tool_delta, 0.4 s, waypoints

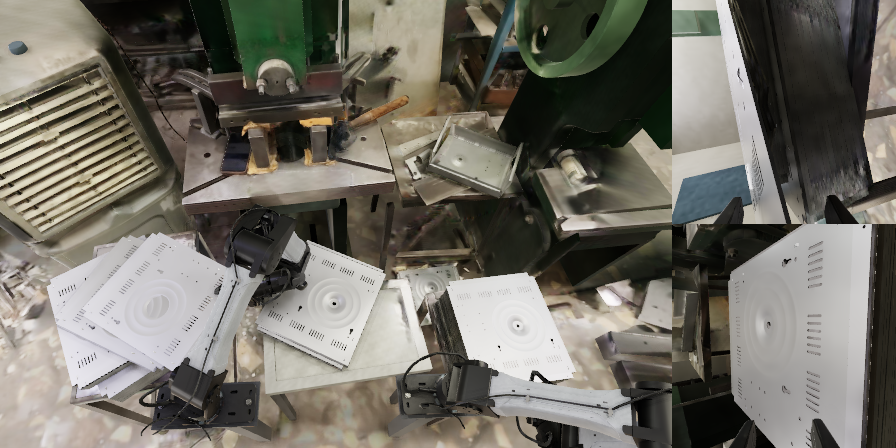R 506 998 187, 23 54 81, 8 82 -57, 34. L -283 943 388, -95 30 -10, 30 95 1, 48. Camera 880, 1 84 54, 100 -1 0

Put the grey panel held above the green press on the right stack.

R492498499501499503500 L503496493497499495499
